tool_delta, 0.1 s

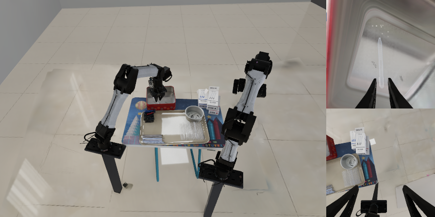R 398 641 796, 14 87 46, 97 -2 -26, 95. L -35 913 1073, -2 99 11, 89 -4 45, 25. Camera 953, 0 68 73, 100 0 0

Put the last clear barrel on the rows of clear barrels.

R500500500 L500499501505500500501
